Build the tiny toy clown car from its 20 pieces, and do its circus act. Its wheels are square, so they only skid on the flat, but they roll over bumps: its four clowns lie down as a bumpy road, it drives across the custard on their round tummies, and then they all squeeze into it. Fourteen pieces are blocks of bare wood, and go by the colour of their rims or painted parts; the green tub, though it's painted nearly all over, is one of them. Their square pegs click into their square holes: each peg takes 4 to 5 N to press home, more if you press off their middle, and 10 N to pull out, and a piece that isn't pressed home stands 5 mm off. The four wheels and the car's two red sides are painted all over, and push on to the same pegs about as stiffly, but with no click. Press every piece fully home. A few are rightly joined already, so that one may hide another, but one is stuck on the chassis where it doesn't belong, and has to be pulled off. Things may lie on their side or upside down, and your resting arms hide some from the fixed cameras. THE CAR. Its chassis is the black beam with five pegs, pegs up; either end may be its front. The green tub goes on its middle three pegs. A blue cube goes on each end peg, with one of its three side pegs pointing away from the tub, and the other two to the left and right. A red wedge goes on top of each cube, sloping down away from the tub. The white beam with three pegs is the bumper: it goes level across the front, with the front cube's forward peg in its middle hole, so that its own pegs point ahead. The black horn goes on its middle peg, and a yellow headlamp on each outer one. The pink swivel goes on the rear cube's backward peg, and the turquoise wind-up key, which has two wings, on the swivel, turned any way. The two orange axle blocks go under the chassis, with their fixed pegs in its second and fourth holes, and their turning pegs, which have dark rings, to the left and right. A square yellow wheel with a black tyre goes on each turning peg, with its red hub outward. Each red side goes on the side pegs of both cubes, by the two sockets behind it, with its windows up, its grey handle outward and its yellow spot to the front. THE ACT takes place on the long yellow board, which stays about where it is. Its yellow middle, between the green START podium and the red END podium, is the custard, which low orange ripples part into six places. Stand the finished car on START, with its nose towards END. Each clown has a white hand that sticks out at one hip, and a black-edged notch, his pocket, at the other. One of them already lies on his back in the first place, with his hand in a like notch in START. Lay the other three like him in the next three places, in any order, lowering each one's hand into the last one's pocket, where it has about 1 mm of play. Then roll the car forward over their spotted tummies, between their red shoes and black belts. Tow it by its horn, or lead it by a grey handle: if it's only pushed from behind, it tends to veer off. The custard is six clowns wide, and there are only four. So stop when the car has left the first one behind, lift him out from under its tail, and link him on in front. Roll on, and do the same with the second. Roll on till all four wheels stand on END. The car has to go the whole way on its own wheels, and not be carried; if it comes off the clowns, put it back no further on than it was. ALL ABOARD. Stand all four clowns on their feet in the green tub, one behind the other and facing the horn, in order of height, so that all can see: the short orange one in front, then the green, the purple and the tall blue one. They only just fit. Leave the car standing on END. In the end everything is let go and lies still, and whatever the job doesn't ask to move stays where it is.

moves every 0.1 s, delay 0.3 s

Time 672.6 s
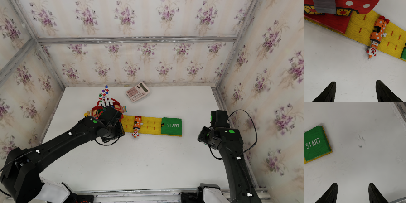C550 R568677342505591541588516455050 L463688353515590541595475519062

L519515516515509511500
L520513518516509511500
L516510518514507510500
L515511515513507510500
L512508515512506509500
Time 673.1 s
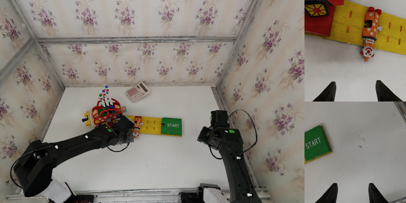C550 R568677342505591541588516455050 L470695355511586550599484505062

L511507514512505508500
L509507513510504507500
L507505512509503506500
L505503512508502505500
L503502511507501505500
